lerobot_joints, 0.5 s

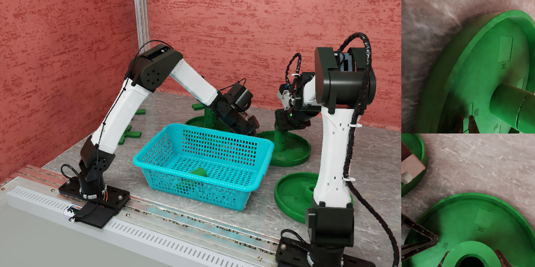R joints 18 106 64 -2 -16 -13, 449 -117 95, 58 46 -68, 61 -79 -1, 40. L joints -36 128 83 -3 15 -63, 429 -50 20, 37 -58 -73, 23 -70 68, 6. Camera -559 -265 618, 80 35 -49, 40 -92 -1
{"right_j1.pos": 18.0, "right_j2.pos": 106.0, "right_j3.pos": 63.9, "right_j4.pos": -1.8, "right_j5.pos": -15.7, "right_j6.pos": -13.2, "right_grip.pos": 41, "left_j1.pos": -36.1, "left_j2.pos": 128.3, "left_j3.pos": 82.8, "left_j4.pos": -2.6, "left_j5.pos": 14.7, "left_j6.pos": -63.3, "left_grip.pos": 6}

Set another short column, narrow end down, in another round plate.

{"right_j1.pos": 16.6, "right_j2.pos": 105.5, "right_j3.pos": 70.4, "right_j4.pos": -10.4, "right_j5.pos": -16.9, "right_j6.pos": -14.5, "right_grip.pos": 79, "left_j1.pos": -36.0, "left_j2.pos": 126.0, "left_j3.pos": 83.6, "left_j4.pos": -6.1, "left_j5.pos": 14.6, "left_j6.pos": -63.1, "left_grip.pos": 6}
